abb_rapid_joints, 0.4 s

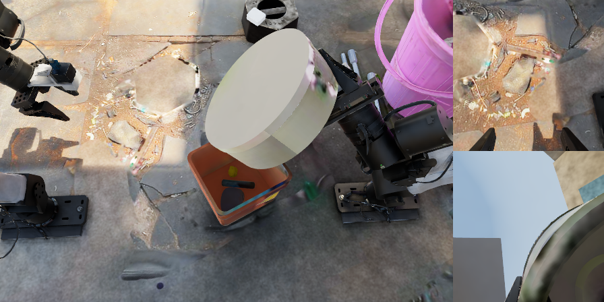R joints 89 40 21 59 41 103, 115 -175 392, 67 57 47, -17 74 -66, 13. L joints -3 77 67 -83 30 97, 194 303 173, -9 -50 -86, -99 17 0, 63. Camera -200 -17 781, 40 -3 -92, -5 -100 1
T_ROB_R: MoveAbsJ [89.1,40.5,20.7,58.8,41.4,103.3], vmax, fine, tool0;
T_ROB_R: g_MoveTo 13.1;
T_ROB_L: MoveAbsJ [-3.4,77.4,66.7,-83.2,30.5,97.5], vmax, fine, tool0;
T_ROB_L: g_MoveTo 62.6;

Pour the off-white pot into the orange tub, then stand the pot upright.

T_ROB_R: MoveAbsJ [90.5,45.2,17.1,63.9,34.5,107.8], vmax, fine, tool0;
T_ROB_R: g_MoveTo 0.0;
T_ROB_L: g_MoveTo 61.9;
